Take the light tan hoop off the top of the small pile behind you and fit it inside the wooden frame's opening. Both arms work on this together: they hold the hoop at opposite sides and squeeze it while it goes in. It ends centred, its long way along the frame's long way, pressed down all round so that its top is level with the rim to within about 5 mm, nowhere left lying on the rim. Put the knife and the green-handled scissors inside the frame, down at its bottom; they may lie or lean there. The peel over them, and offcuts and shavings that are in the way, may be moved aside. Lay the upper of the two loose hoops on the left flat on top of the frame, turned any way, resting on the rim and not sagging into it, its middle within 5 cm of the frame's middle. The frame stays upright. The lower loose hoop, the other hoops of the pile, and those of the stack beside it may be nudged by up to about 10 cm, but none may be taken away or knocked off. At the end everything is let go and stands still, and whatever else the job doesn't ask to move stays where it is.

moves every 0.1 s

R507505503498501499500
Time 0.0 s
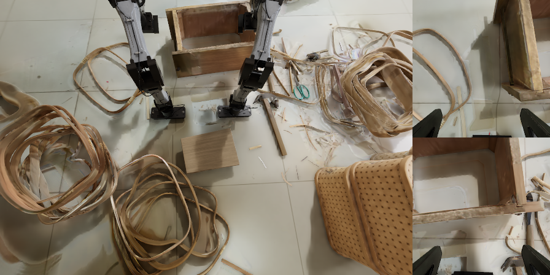C574 R560647422496589546600501506092 L441646419498588547600500504093

R527519509493503496500
R556539514485505494500
R583559512478505493500
R600573501474504494500
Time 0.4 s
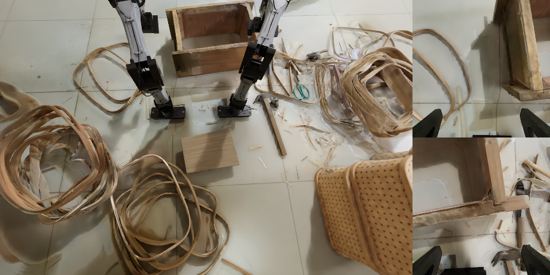C574 R579661426501596529600500497092 L441646419498588547600500504093

R603578484473501497500
R594575468474498500500
R575563463479496502500
R549542470486494502500
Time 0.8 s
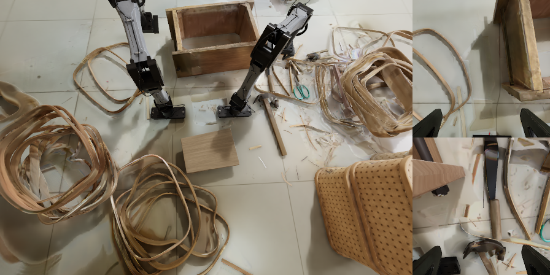C574 R608686416498600501600502491092 L441646419498588547600500504093

R525520484494494500500
R510505495498495499500
R505501498500497499500
R504501499
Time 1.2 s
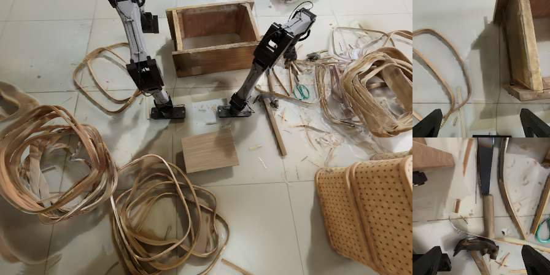C574 R611689413498600498600502496092 L441646419498588547600500504093

R504501499
R504501498
R504501498
R503501499
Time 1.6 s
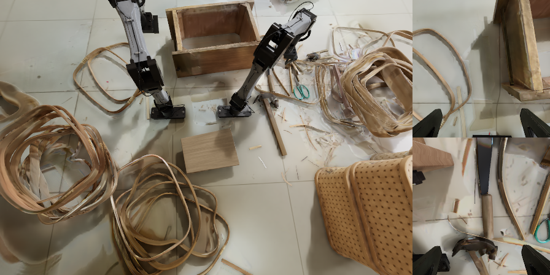C574 R612689413498600498600502496092 L441646419498588547600500504093

hold
hold
hold
R501507500500500500462
R502513499500499500462
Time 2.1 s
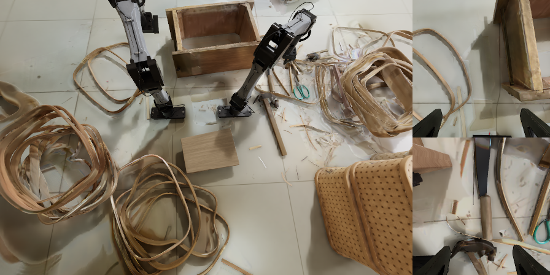C574 R613690414499600499600501496063 L441646419498588547600500504093

R502526496499498501483
R502535495
R500531495
R500532495498498502500
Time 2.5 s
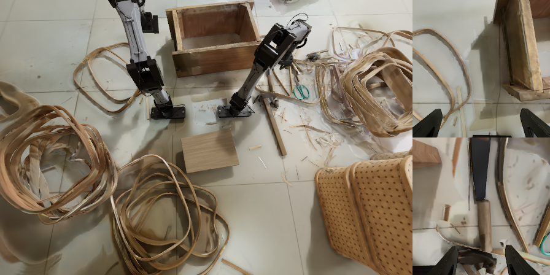C574 R614700412499600499600501498055 L441646419498588547600500504093

R502533496
R501532495499498501500
R499529495498498502500
R499524497
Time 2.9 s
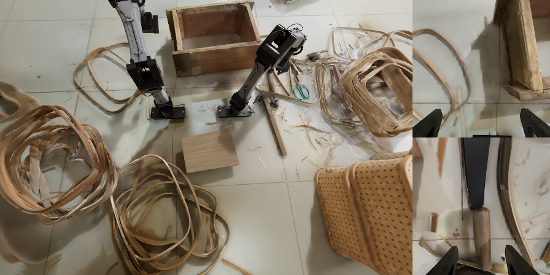C574 R615711412499600499600501499055 L441646419498588547600500504093

R499522498
R498515498
R499512498
R499511499
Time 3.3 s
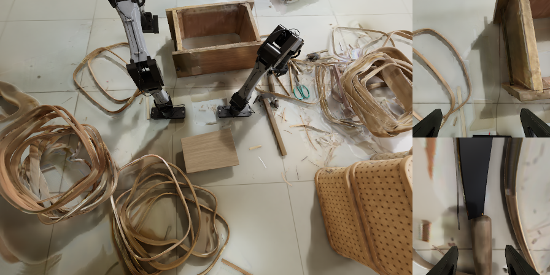C574 R615716411499600498600501500055 L441646419498588547600500504093

R499511499
R498511498
R499510499
R499509499
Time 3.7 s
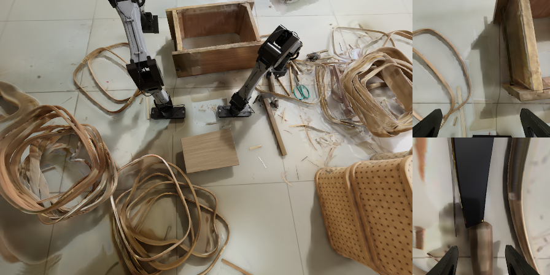C574 R615720411499600498600501500055 L441646419498588547600500504093

R499509499
R498507498
R498504498
R499502499
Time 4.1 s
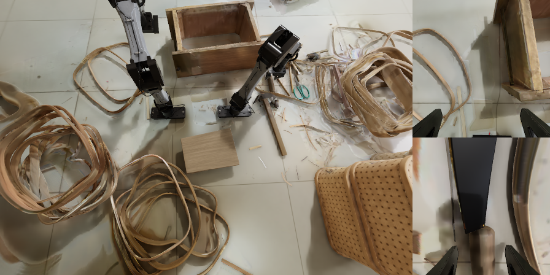C574 R615721411498600498600502500055 L441646419498588547600500504093

hold
hold
R500501500500500500460
R500501500500500500460
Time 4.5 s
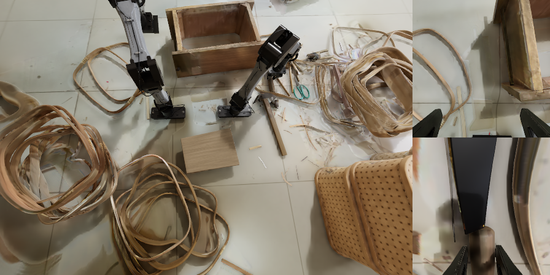C574 R615722411498600498600502500029 L441646419498588547600500504093

R500501500500500500467
R499501500500500500476
R500500499500500500476
R499500499500500500476
R499500500
R499501500
R499500499
R499501499
R499499500500498500490
R499497501499497500490
R500492499496495500490
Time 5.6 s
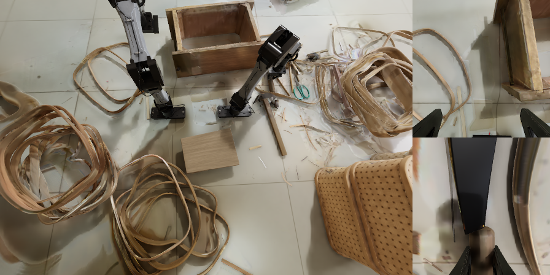C574 R615721411498600498600502501025 L441646419498588547600500504093

R500486498493493500490
R503478495491494499490
R507471492490495496490
R509464490491496495490
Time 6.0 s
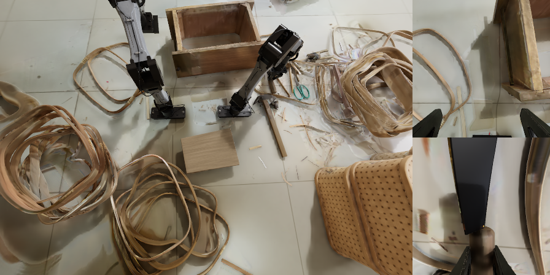C574 R613717406494599487600507504025 L441646419498588547600500504093

R510458492494497494490
R511445499499498493490
R511433505503498492490
R512421509508498488490
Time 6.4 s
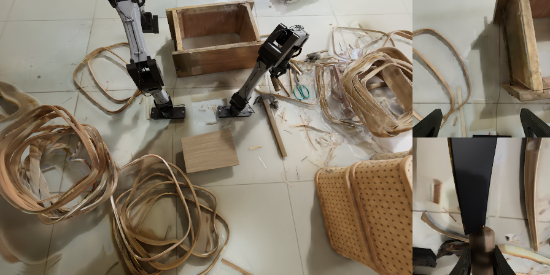C574 R613705403494598479600508505025 L441646419498588547600500504093

R511416510511499486490
R508416508514499483490
R506418507516499481490
R504418505517499479490
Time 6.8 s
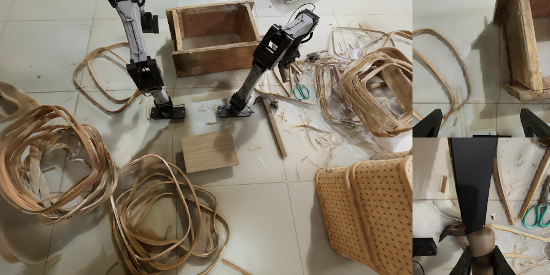C574 R616684405507599490600493506025 L441646419498588547600500504093

R502419504517499478490
R497425507517497480490
R492431509516495482490
R481446517512489487490
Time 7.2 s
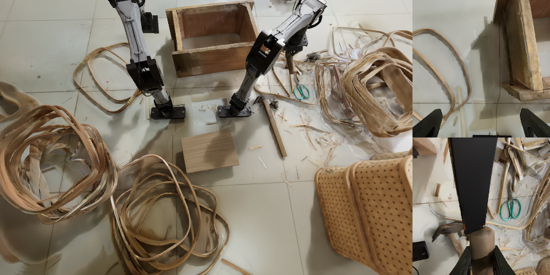C574 R616666406525597505597475505025 L441646419498588547600500504093

R472457524510484490490
R466469528507481493490
R464475530506480495490
R471477524506483496490
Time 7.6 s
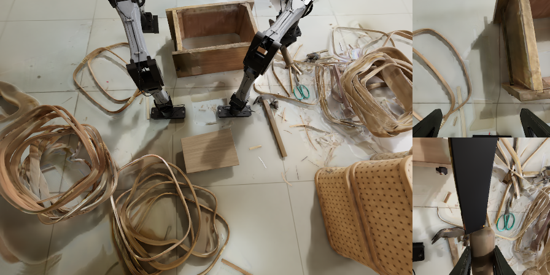C574 R606663415526596512593472523025 L441646419498588547600500504093

R470477524506483497490
R468477527506482497490
R470477525506483498490
R469481526506483499490
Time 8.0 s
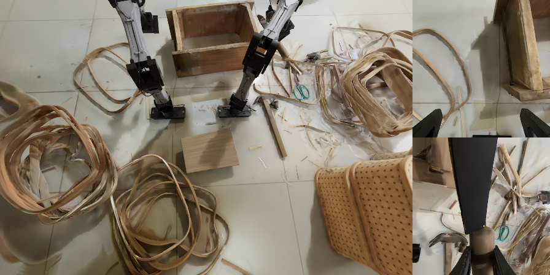C574 R598660422525595517587470538025 L441646419498588547600500504093

R467484528505482499490
R469486527504483500490
R468485529505482500490
R467485530505481500490
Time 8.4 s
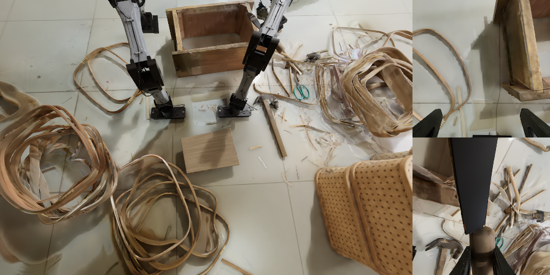C574 R590660430522595521579470553025 L441646419498588547600500504093

R468485527505482500490
R467485528505482500490
R465485530505481500490
R467484528505482500490
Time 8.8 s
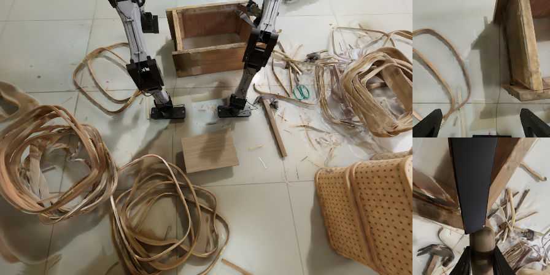C574 R581660439518595525568470567025 L441646419498588547600500504093

R465485529505481500490
R464485529506480500490
R465485526506482500490
R463485528506481500490
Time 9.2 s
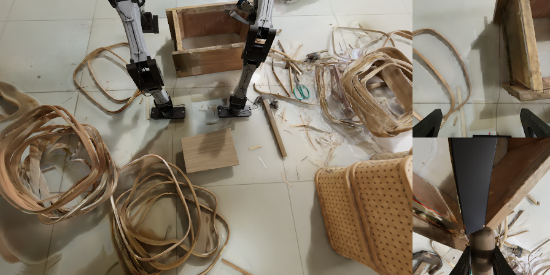C574 R572661447513595528555470578025 L441646419498588547600500504093

R462484531507480499490
R465484528507481500490
R464485528507481500490
R463483530509480499490
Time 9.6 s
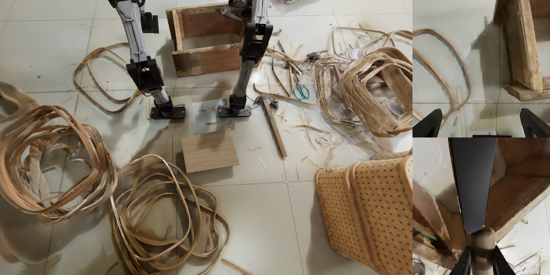C574 R564661456510594532540467586025 L441646419498588547600500504093

R465484527509482499490
R463484526509481499490
R462484528510480499490
R466483525510482500490
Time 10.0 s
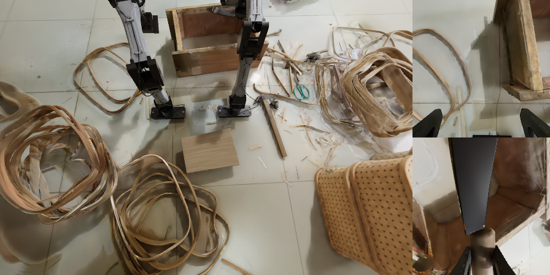C574 R555661465506592538523461589025 L441646419498588547600500504093

R463485524510482500490
R461484527512481499490
R465483522511483499490
R466493517507484500490
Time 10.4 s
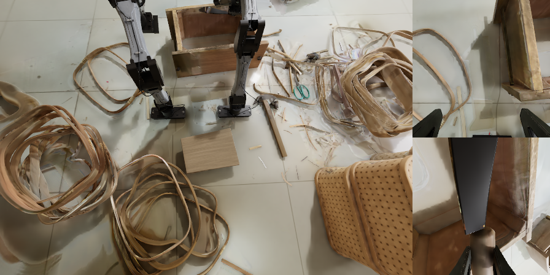C574 R546662472501589545508455589025 L441646419498588547600500504093

R467501517504485500490
R468514513499488500490
R470524508495491501490
R475522505494493502490
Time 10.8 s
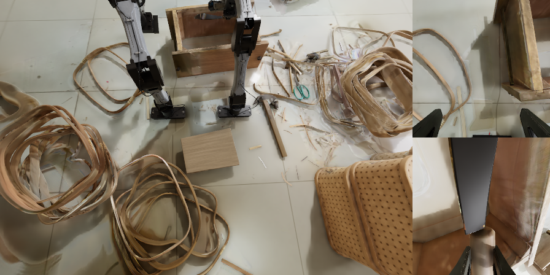C574 R540671476499592539498461592025 L441646419498588547600500504093

R479523502493495502490
R481526500492497501490
R481528499492497501490
R483514499495498502490
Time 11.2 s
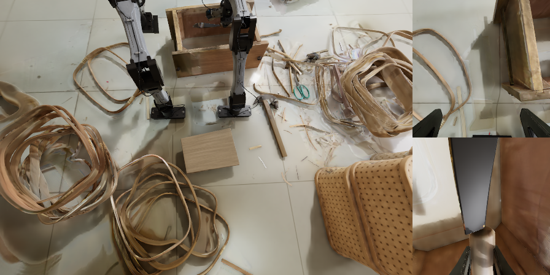C574 R538684476499596529496471596025 L441646419498588547600500504093

R486517498494499502490
R488523499493499502490
R487531500492499501490
R487521500494499502490
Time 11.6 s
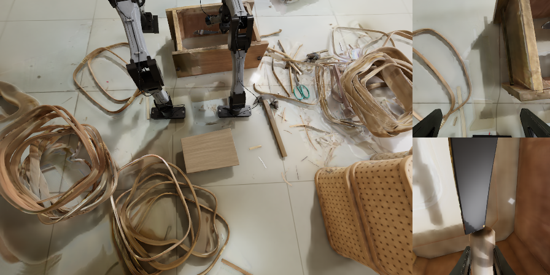C574 R537695476501598519495481598025 L441646419498588547600500504093

R488521499495499502490
R487522500495499502490
R487530500493499501490
R487524500495499502490
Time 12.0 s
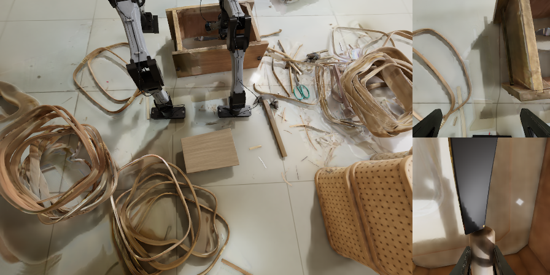C574 R538706475502600510495490599025 L441646419498588547600500504093

R487520501496499502490
R487512503499500502490
R487515503499500502490
R487515503499500502490
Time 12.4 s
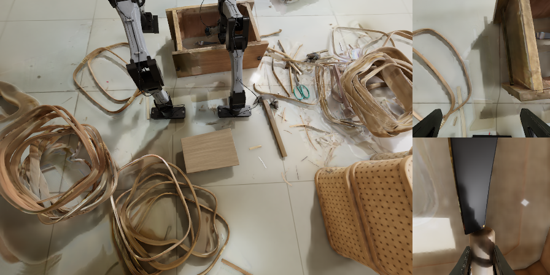C574 R537713475502600506495494600025 L441646419498588547600500504093

R487512500
R488510499499499502490
R488508499
R488507499
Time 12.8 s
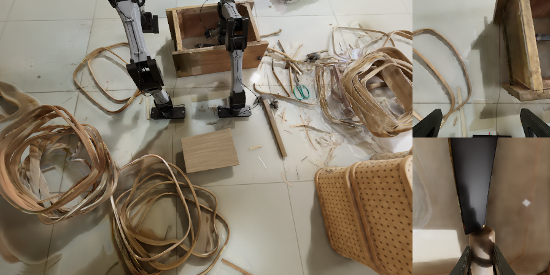C574 R537718476502600505495495600025 L441646419498588547600500504093

R488506499
R488505499
R488506499
R488505499
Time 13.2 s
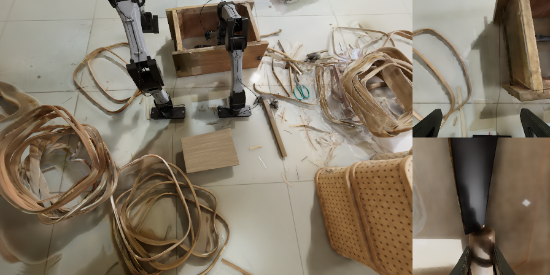C574 R537720476502600505495495600025 L441646419498588547600500504093

R488503498
R488500499
R488498499499499502520
R488497500500499502520
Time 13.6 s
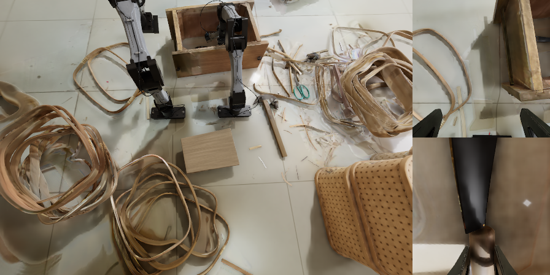C574 R537722475503600505495496600035 L441646419498588547600500504093

R487497501500499502516
R489496502
R492496502
R497497501
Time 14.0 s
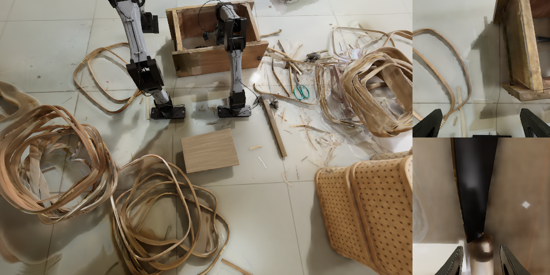C574 R534721476501600505494495600043 L441646419498588547600500504093

hold
hold
hold
hold
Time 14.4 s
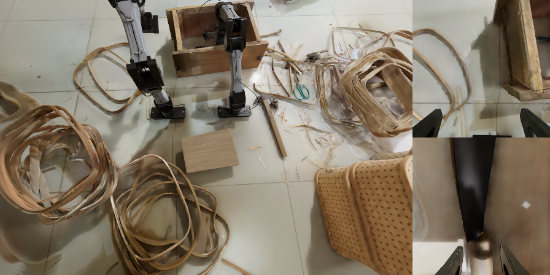C574 R534721476501600505495495600043 L441646419498588547600500504093

hold
R501492500501500500500
R501484500
R501463501505500501500
R500444504508500502500
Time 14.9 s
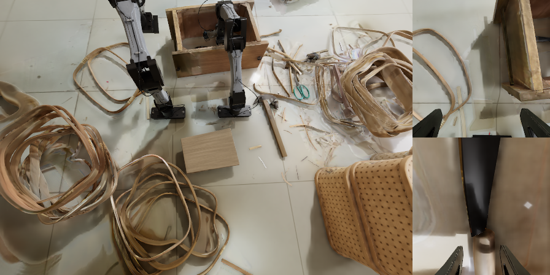C574 R534718474501600502495498600043 L441646419498588547600500504093

R500426504513500502500
R500409508519500503500
R500425507517501503500
R502428505518500503500
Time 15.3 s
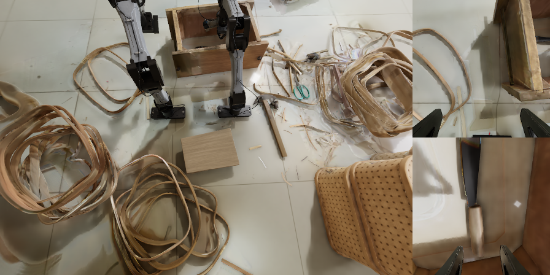C574 R534699476499599515495485599043 L441646419498588547600500504093

R505431502517500502500
R514425501519500502500
R521419502522500502500
R529417504524500501500
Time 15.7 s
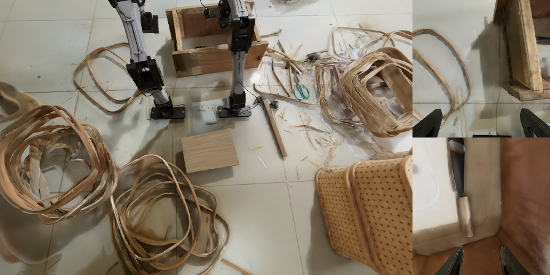C574 R536680477496595531496468595043 L441646419498588547600500504093

R537419504525500499500
R538424503524500498500
R536427502524500497500
R529440500519499497500
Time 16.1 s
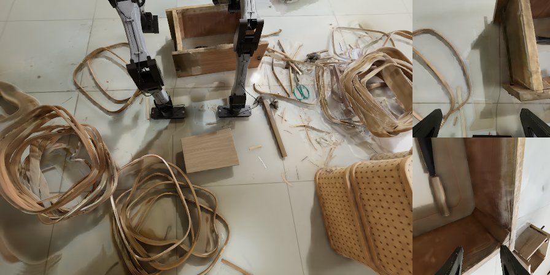C574 R546660480498585553497447585043 L441646419498588547600500504093

R522451497515499497500
R514466497511499497500
R509473497509499498500
R508477495507500498500
